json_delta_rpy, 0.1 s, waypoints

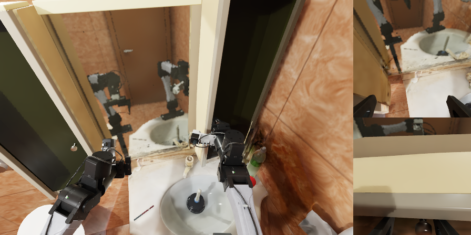R 384 -228 391, 99 5 -14, 14 0 99, 51. L 280 176 316, 84 1 -54, 0 -100 -1, 92. Camera -69 -60 895, 71 -1 -71, -3 -100 -1

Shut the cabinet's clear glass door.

{"right": {"position": {"x": -40.5, "y": -18.9, "z": 10.0}, "rotation": {"roll": -1.5, "pitch": -2.8, "yaw": -4.2}, "grip": 0.63}, "left": {"position": {"x": 0.0, "y": 0.1, "z": 0.3}, "rotation": {"roll": 0.0, "pitch": -0.1, "yaw": 0.0}}}
